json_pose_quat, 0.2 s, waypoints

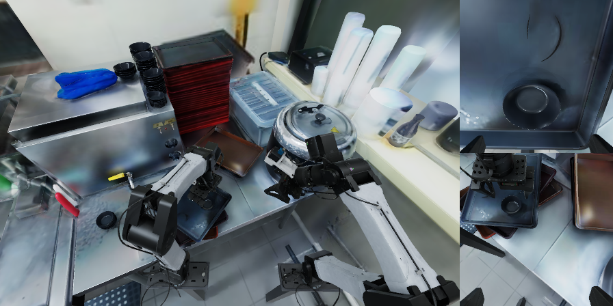R 219 -80 293, 32 62 -72, 89 -46 -1, 86. L 258 147 119, 0 -1 -100, 87 -50 1, 88. Camera -122 64 829, 65 -1 -76, 1 -100 2
{"right": {"position": [0.219, -0.080, 0.293], "rotation": [0.198, -0.794, -0.479, -0.318], "gripper": 0.086}, "left": {"position": [0.258, 0.147, 0.119], "rotation": [0.003, 0.866, 0.500, 0.000], "gripper": 0.088}}

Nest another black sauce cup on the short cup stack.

{"right": {"gripper": 0.087}, "left": {"position": [0.255, 0.148, 0.119], "rotation": [0.000, 0.866, 0.499, -0.004]}}
